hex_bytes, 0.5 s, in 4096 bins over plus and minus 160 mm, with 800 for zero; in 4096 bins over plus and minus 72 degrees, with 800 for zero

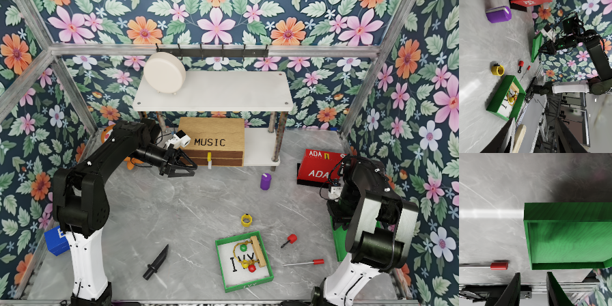R 362 802 370, 1 97 -23, 100 0 2, 28. L -113 659 488, 92 33 -20, 30 -94 -16, 44. Camera 883, 1 76 65, 100 -1 0

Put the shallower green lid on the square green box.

800800800800800800B638117FB8008047FA8058A3
